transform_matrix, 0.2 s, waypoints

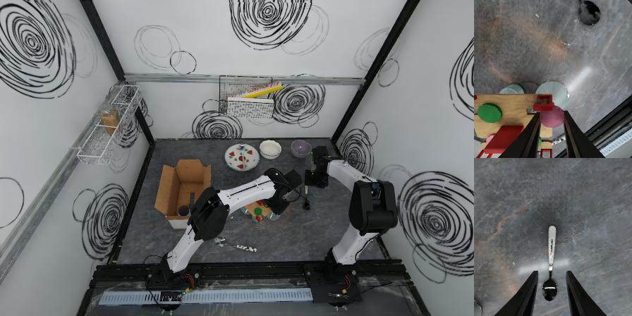R 372 -305 74, 24 -6 -97, -21 -98 1, 41. L 237 -102 103, 12 -15 -98, -76 -65 0, 34. Camera -138 82 884, 64 -3 -77, -2 -100 2
right matrix: 0.947 -0.210 0.243 0.372 -0.202 -0.978 -0.058 -0.305 0.250 0.006 -0.968 0.074; gripper: 0.041
left matrix: 0.634 -0.763 0.124 0.237 -0.749 -0.646 -0.145 -0.102 0.191 -0.001 -0.982 0.103; gripper: 0.034

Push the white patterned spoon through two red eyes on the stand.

left matrix: 0.580 -0.807 0.113 0.247 -0.792 -0.591 -0.154 -0.090 0.191 0.000 -0.982 0.105; gripper: 0.023
